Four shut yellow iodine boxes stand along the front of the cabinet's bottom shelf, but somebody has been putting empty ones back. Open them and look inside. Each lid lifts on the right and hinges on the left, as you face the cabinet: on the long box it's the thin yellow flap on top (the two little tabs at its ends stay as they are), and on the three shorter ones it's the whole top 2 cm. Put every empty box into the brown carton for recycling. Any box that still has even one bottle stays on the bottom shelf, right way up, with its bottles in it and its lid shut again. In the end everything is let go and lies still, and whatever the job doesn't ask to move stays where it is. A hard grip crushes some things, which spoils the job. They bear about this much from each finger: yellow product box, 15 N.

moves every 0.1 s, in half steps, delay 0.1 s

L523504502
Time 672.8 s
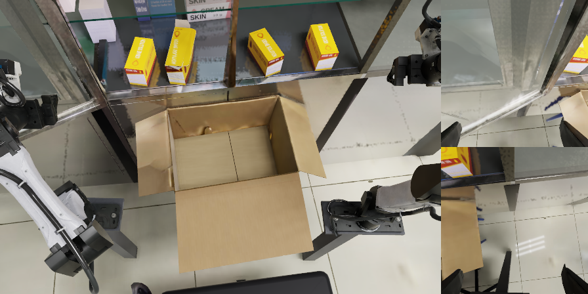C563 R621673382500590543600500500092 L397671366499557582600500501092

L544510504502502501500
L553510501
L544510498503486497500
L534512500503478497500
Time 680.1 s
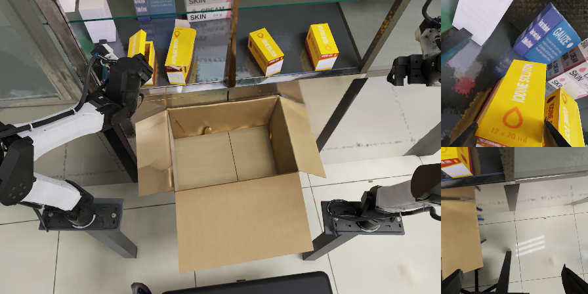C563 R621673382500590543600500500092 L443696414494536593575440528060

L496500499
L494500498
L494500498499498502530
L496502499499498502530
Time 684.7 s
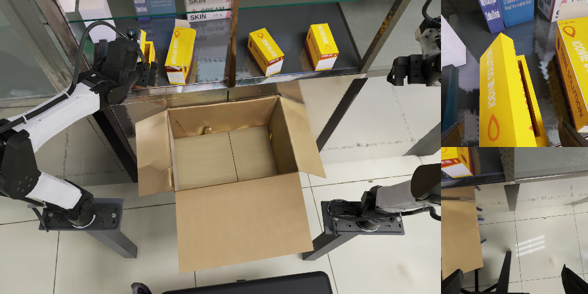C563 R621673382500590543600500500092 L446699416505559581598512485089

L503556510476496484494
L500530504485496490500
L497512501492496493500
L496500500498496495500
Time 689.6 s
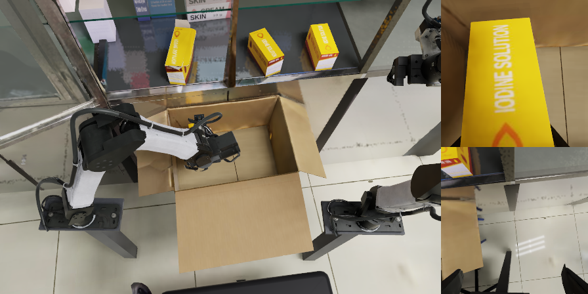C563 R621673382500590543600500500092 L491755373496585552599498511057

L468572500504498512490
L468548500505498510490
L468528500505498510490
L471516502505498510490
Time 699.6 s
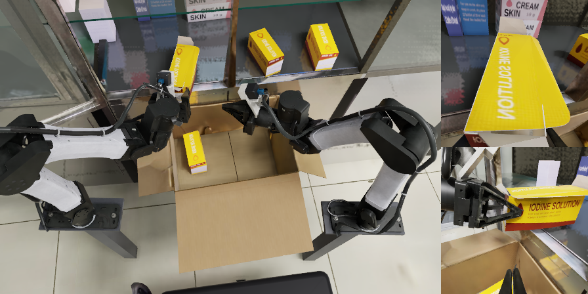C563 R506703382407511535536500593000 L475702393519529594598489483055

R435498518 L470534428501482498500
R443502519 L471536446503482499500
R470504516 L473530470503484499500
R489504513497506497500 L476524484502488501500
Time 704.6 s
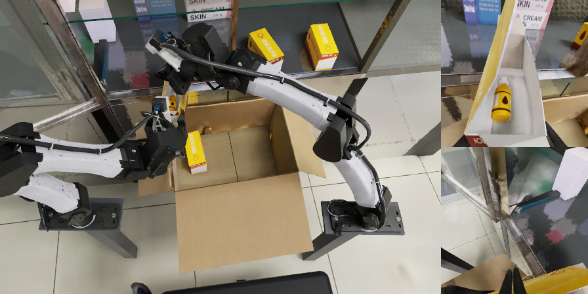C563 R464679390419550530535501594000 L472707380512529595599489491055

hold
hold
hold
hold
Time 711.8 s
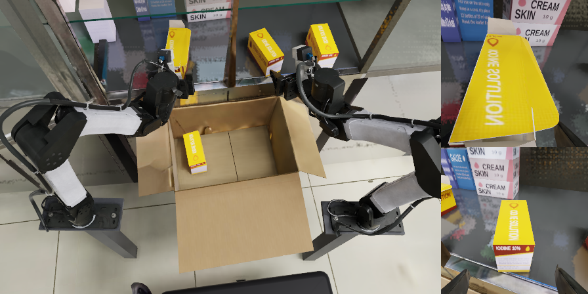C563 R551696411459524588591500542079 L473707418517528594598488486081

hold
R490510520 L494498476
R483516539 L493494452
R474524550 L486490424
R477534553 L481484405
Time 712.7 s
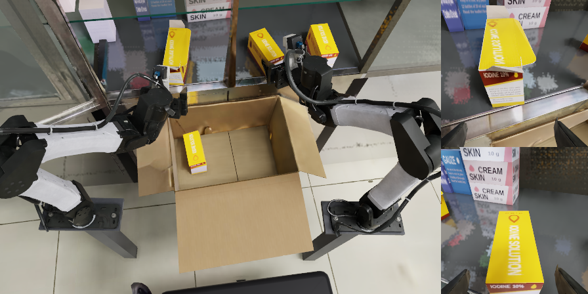C563 R546697422460523589591500541079 L469703397521538590598497479082

R501522509497498497495 L489446412485532505500
R501520509497498497495 L507448436489528500500
R502522507497498497495 L515460465495520496500
R502522507497498497495 L514476480500512494500
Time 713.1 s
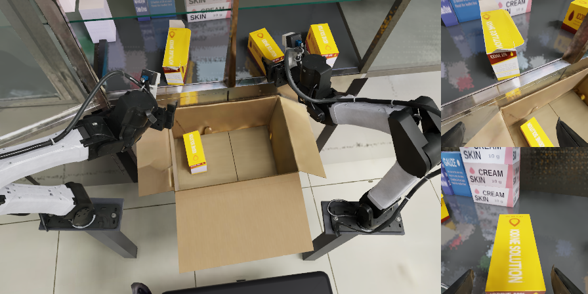C563 R545696422460522589591501541071 L465696384530548582594500466085

R500520504497498497495 L513484488502508494500
R499512502499498497495 L508488490501506496500
R500506500501498498495 L507486492501504496500
R500502500503500499495 L505486491504504495500
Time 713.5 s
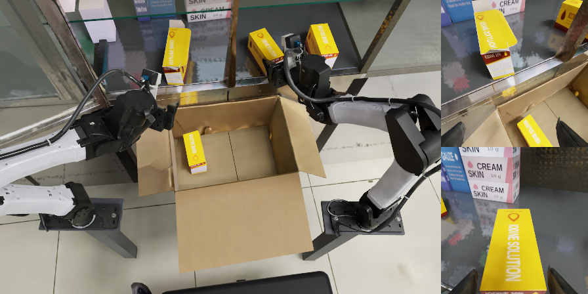C563 R545699423459524588591501542064 L466695383533549581593499463085

R502504501501500498495 L505486493
R503506499499500497495 L501490496
R503508499498500499495
R501506498498500499495
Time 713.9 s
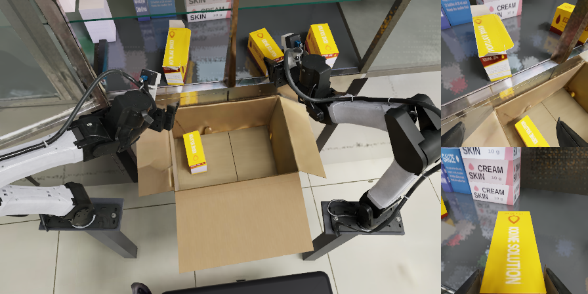C563 R545698423459523588591500542056 L467694382535547581592498462085

R501506498498500499495
R501506498498500499495 L500504500
R501506498498500499495 L500504500
R501506498498500499507 L500506500
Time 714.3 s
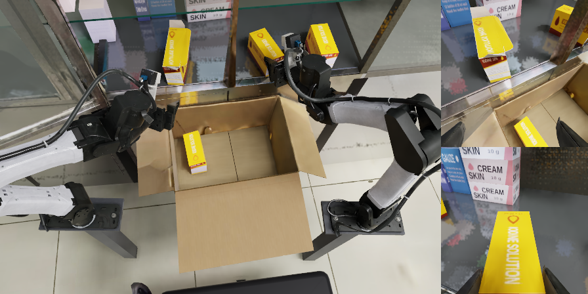C563 R545698424459523588591500542055 L467693382535547581592498462085

R501506498 L498506499
R501506498 L498506499
R501506498 L498506499
R501506498 L498506499
R501506498 L498506499
R501504498 L498506499
R501504498 L498506499
R501504498 L498506499
R501504498 L498506499
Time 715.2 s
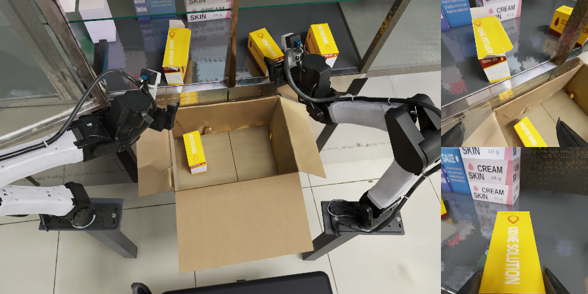C563 R545698424459523588591500542055 L467693382535547581592498462085

R501504498 L498504499
R501504498
R501504498
R501504498
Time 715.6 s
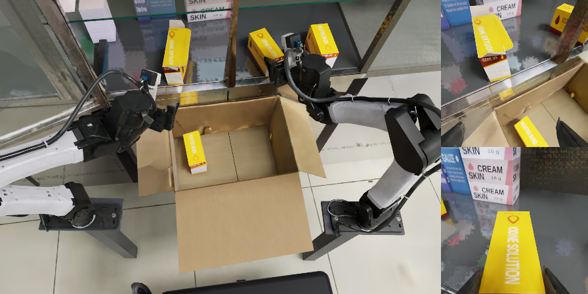C563 R545698424459523588591500542055 L467694382535547581592498462085

R497500497507500481500
R493496495516500463500
R491490495526500444500
R491486496532502433500
R489486496535502426500
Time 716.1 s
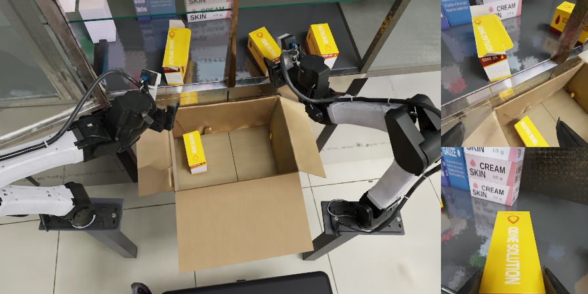C563 R545697423462522590589484542055 L467694382535547581592498462085

R487488495536502424500
R487492495534502423500
R485494494534502423500
R486496497532502429500
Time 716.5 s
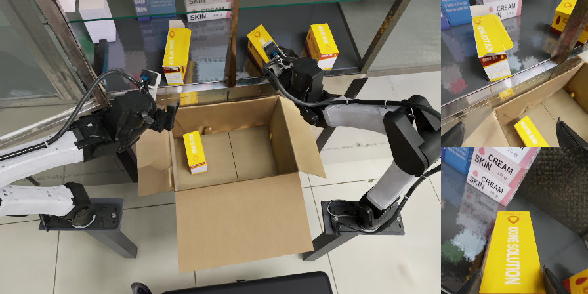C563 R543695422468519593577449537055 L467694382535547581592498462085

R485498499530504432500
R491500501520504452500
R495502502512504468500
R498502506506504483500
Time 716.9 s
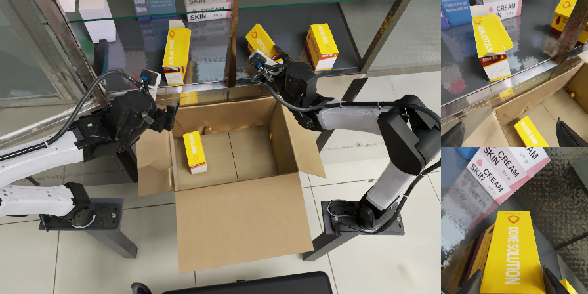C563 R541694421472515595560425529055 L467694382535547581592498462085

R498502506504504489500
R498502506503504493500
R498502506502504494500
R498502506
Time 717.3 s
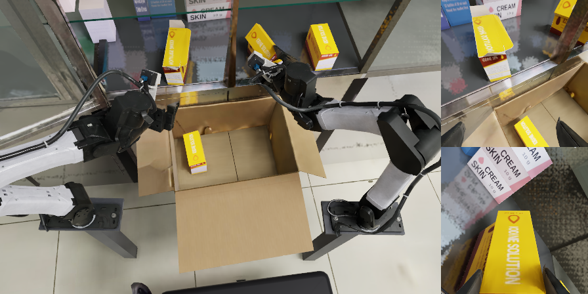C563 R540694420473515595556422528055 L467694382535547581592498462085

R499502504
hold
hold
hold
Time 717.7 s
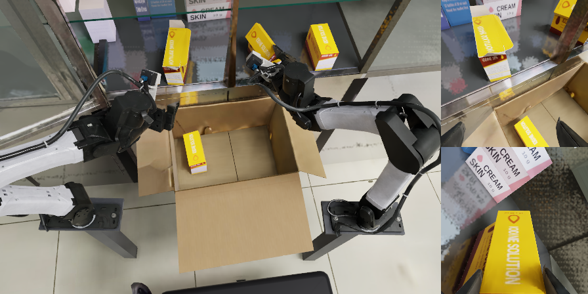C563 R540694421475515596555421527055 L467694382535547581592498462085

hold
R500502500500500500536
R500502500500500500536
R498490499501498503518
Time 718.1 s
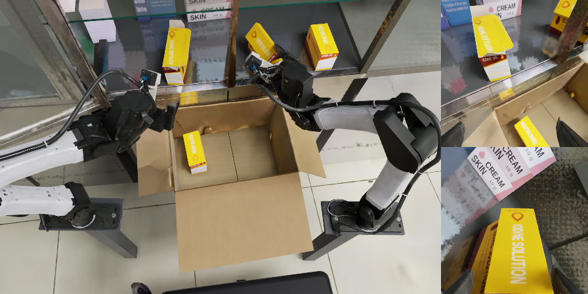C563 R540696421475517595554420528081 L467694382535547581592498462085

R501474496504498506500
R500474496504498506500
R500474496504498506500
R500474496504498506500
R499478497505498504500
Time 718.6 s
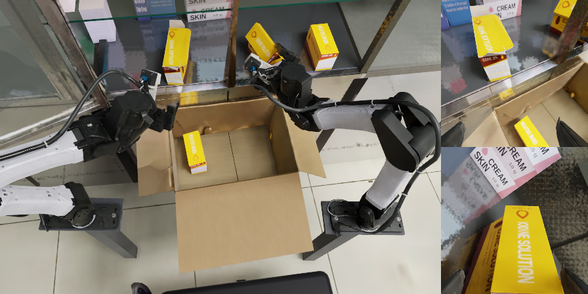C563 R540697421475517595554420528090 L467694382535547581592498462085

R504484495493500519500
R508490495480500535500
R513486494470502551500
R518476498467504563500
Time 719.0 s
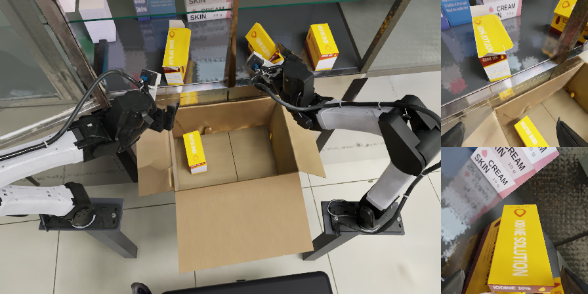C563 R541696419474522594559426533090 L467694382535547581592498462085

R516470502467504569500
R511464504468504571500
R508466507466504571500
R506472507466504573500
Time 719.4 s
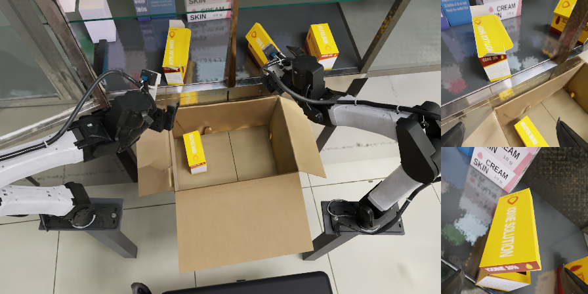C563 R545696418470532590577453543090 L467694382535547581592498462085

R503474508466504573500
R503478508465504570500
R503480510463502569500
R503480510463502569500
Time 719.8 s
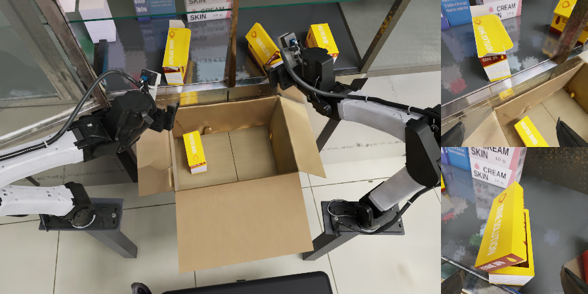C563 R548696418462538584588488545090 L467694382535547581592498462085

R501480509464502566500
R497480507468502561500
R493478506479500543500
R493478506487500527500
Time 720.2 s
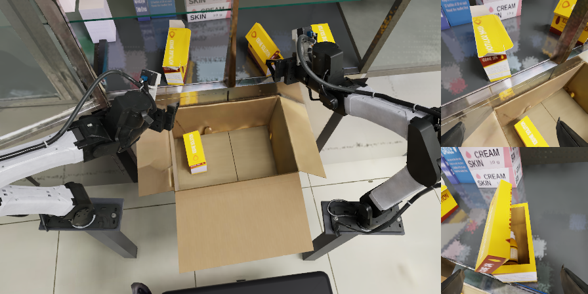C563 R549697419453540578588522542090 L467694382535547581592498462085

R495480507496498516500
R499480508501500509500
R501480509502500507500
R502480511
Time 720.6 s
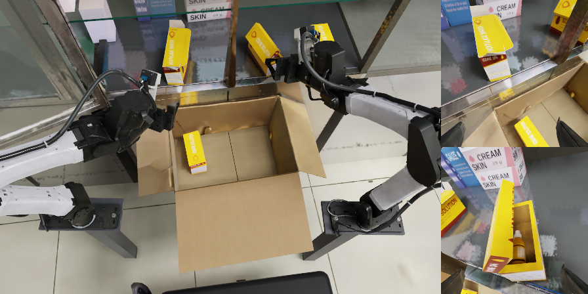C563 R548697418449540576586530542090 L467694382535547581592498462085

R502482511
R502488507
hold
hold
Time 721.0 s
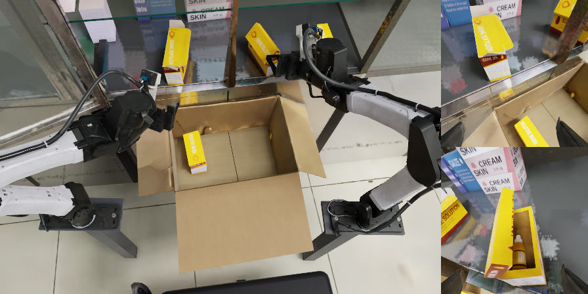C563 R549695419448539576585532542090 L467694382535547581592498462085

hold
R500494517499500485485
R502490535499498470485
R502496544504498456476
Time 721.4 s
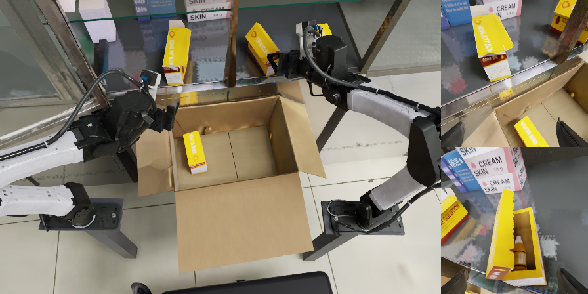C563 R548692420449541576586531542079 L467694382535547581592498462085

R507518543507496449483
R515544529509498450482
R518554520512500453489
R517556513507502464495
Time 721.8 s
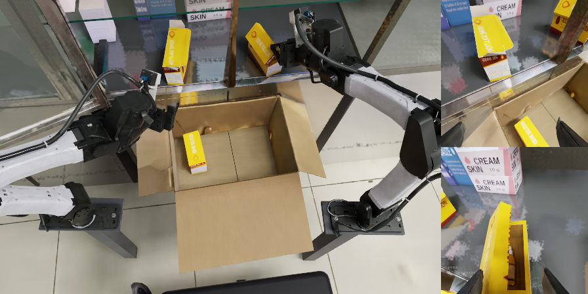C563 R549690426455546577589513544051 L467694382535547581592498462085

R514562509503502475500
R509562504496500481500
R508564497493500485500
R508562497491500486500
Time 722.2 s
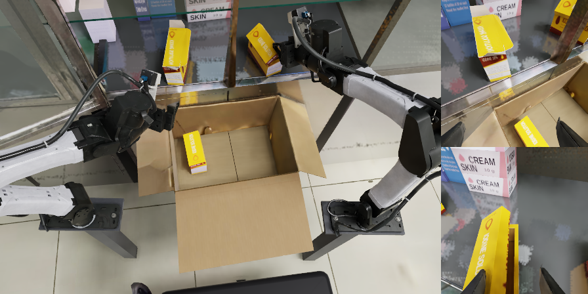C563 R550690428458544579589504545049 L467694382535547581592498462085

R508560497490502488500
R508558497490502488500
R508558497490502488500
R506552496492502488500
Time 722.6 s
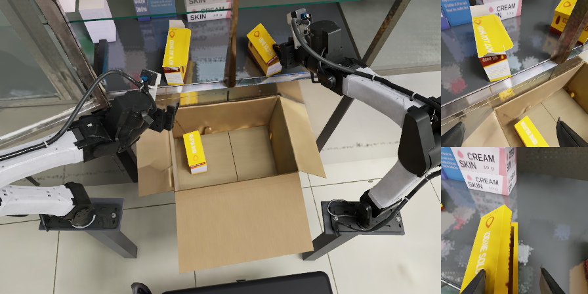C563 R550692428459546579589503545049 L467694382535547581592498462085

R504534495495500492500
R501514496
R500510496
R500508496
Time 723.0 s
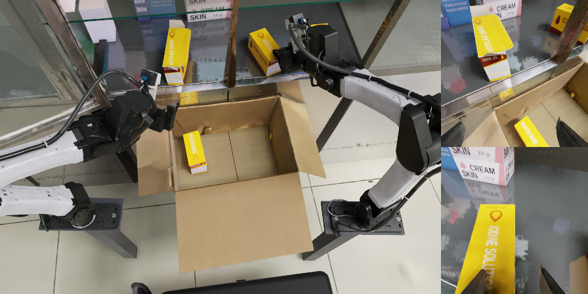C563 R551696428461549578590501544049 L467694382535547581592498462085

R500508496
R501508498
R501508498
R499508497
R501508498
R501508498
R501508498
R501508498
R503508499
R512492479
R520478458
R547476428502504501512
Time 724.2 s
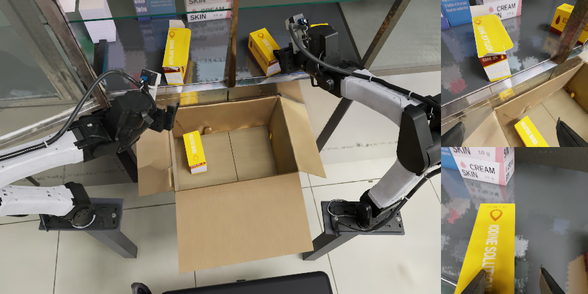C563 R552696426462549578590500544049 L467694382535547581592498462085

R567476408509508505512
R595472436524520511515
R617442480542534518510
R630438513550542521512
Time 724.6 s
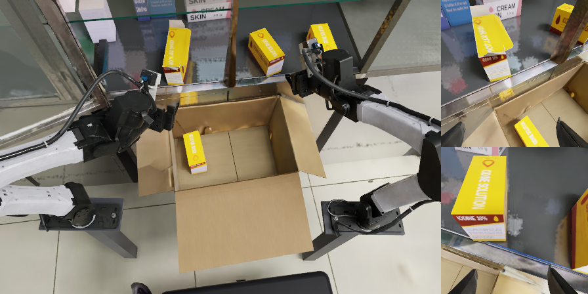C563 R564702412468551580592497539067 L467694382535547581592498462085

R628454517546544520508
R601458515537534516507
R577454512530526516500
R541442511525514514500
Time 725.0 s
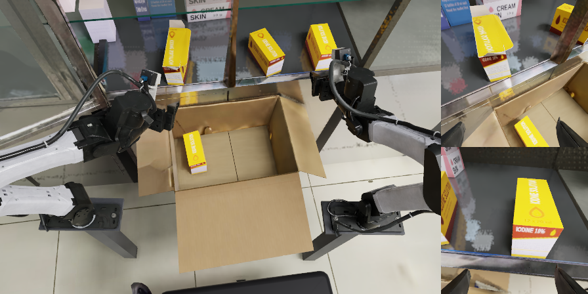C563 R584704413484534593598496518079 L467694382535547581592498462085

R517438511521508512500
R505434510519504512500
R503434510521502512500
R501434509520502514500
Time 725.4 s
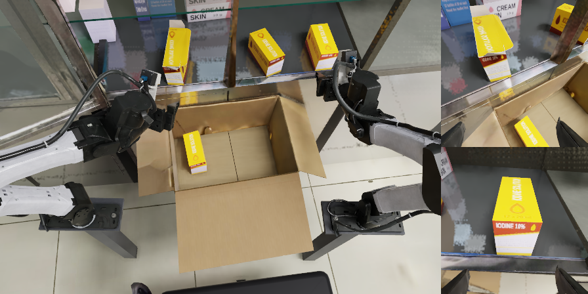C563 R588704413489533594599495514080 L467694382535547581592498462085

R501434509518500513500
R500446506515500512500
R497456507512500509500
R495468509508498507500
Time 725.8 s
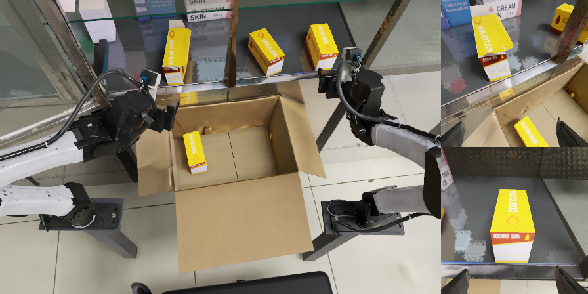C563 R589700414489527596599498512080 L467694382535547581592498462085

R495476507505498504500
R496484505
R497492501
hold
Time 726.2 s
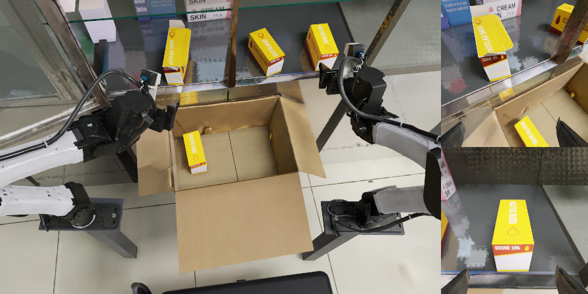C563 R588696415488524596599500512080 L467694382535547581592498462085

hold
hold
R498508521
R495516541500498500500
R491524557
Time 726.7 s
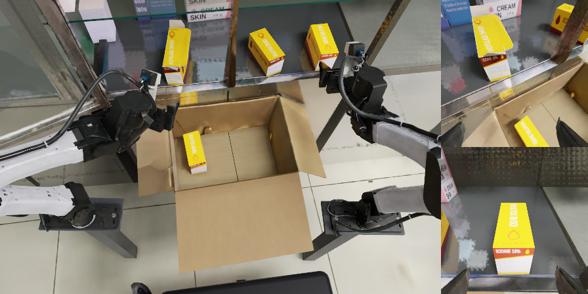C563 R588695416488522597599500512080 L467694382535547581592498462085

R491536557494496498500
R491528550494496498500
R491520546
R491516529497498497495
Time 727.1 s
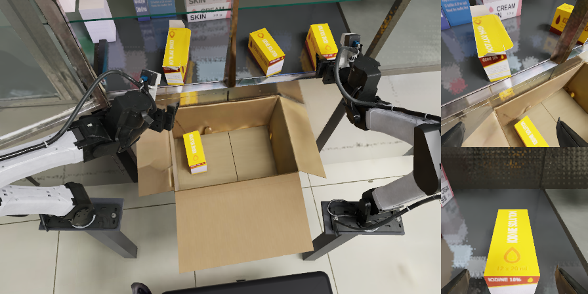C563 R587697425487522597599501513080 L467694382535547581592498462085

R495518513497498497495
R498518506497500497495
R499518504497500497495
R499520504495500496495
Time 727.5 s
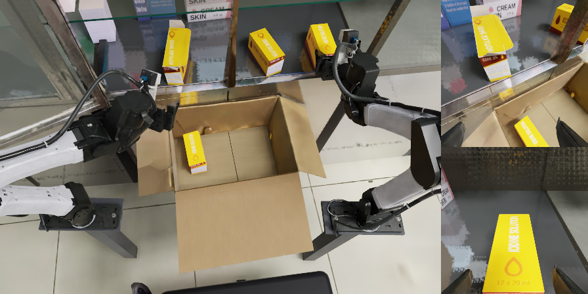C563 R586697427486522597599501514073 L467694382535547581592498462085

R499520504495500496495
R499518504497500497495
R499510502497500497495
R500506500499500497495
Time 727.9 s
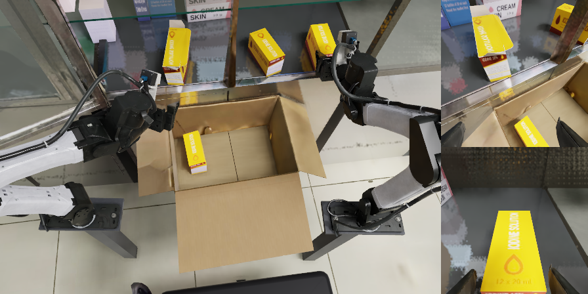C563 R586699428486523596599501514066 L467694382535547581592498462085

R498502499501498498495
R498502499500498500495
R498502499498500499495
R500502500498500499495
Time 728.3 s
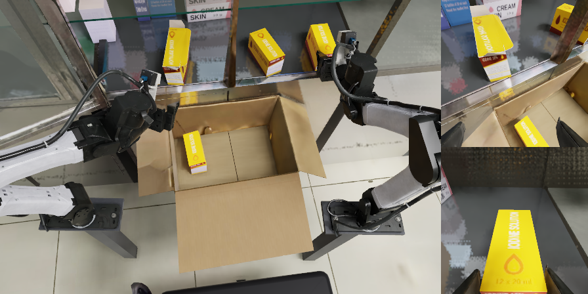C563 R586699428486523596599500514058 L467694382535547581592498462085

R500500500500500500495
R498500499500500500495
R500502500500500500495
R500502500500500500495
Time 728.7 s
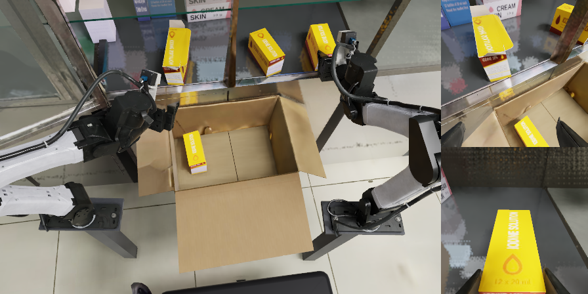C563 R586699428487523596599500514055 L467694382535547581592498462085

R500502500500500500507
hold
hold
hold
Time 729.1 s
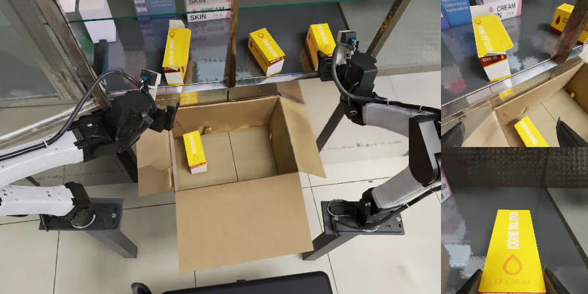C563 R586699428487523596599500514055 L467694382535547581592498462085

hold
R496498499502500479500
R493492497505500459500
R492488499508500441500
R491486496509502431500
R489486496510502424500
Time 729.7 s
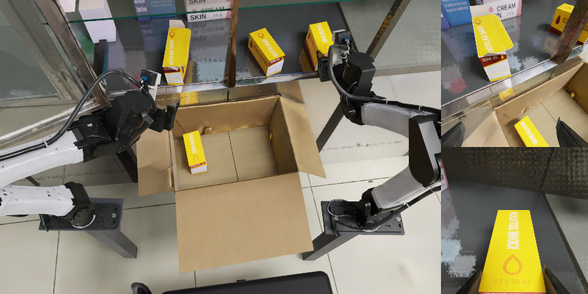C563 R586698428490523597597482514055 L467694382535547581592498462085

R487488495510502423500
R487490495509502420500
R486492497509502420500
R486494497509502426500
